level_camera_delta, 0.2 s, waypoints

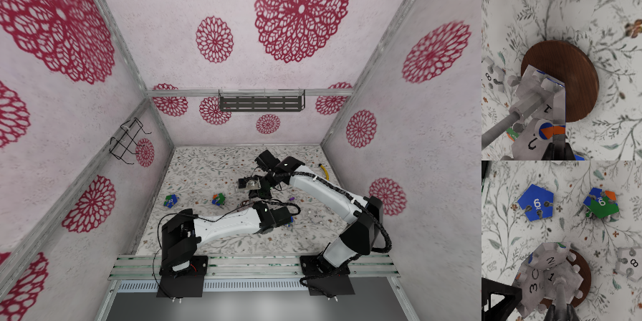R 45 602 296, -54 84 -8, -14 0 99, 10. L 59 687 234, -8 89 45, 19 46 -87, 8. Camera 799, 0 77 64, 100 0 0

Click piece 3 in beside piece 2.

R499500498499500499521 L500500499499500500539
